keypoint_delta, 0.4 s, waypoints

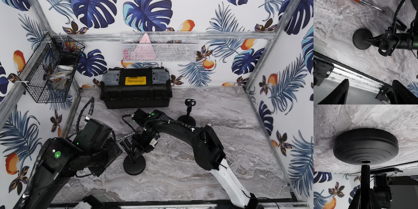R -106 804 353, -51 73 -46, 66 -1 -75, 14. L -158 611 264, 22 90 38, 70 -41 58, 66. Camera 883, 0 77 64, 100 0 0

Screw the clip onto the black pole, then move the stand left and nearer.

R500516501511500489492500510 L500500500497502497503498502
